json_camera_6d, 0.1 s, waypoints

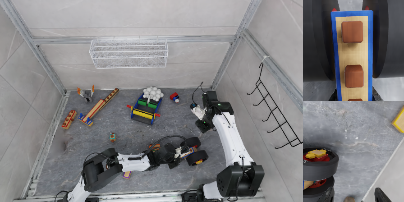R 279 130 809, 14 41 90, 83 -55 12, 52. L 165 311 869, 75 17 64, 30 77 -56, 31. Camera 912, 2 -61 -79
{"right": {"position": [0.279, 0.130, 0.809], "rotation": [-0.548, -0.728, 0.412, 0.825, -0.551, 0.122], "gripper": 0.052}, "left": {"position": [0.165, 0.311, 0.869], "rotation": [0.588, -0.616, -0.525, 0.303, 0.769, -0.563], "gripper": 0.031}}

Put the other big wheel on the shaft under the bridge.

{"right": {"position": [0.277, 0.143, 0.807], "rotation": [-0.331, -0.871, 0.363, 0.941, -0.332, 0.062], "gripper": 0.053}, "left": {"position": [0.164, 0.318, 0.872], "rotation": [0.592, -0.608, -0.529, 0.287, 0.773, -0.566], "gripper": 0.000}}
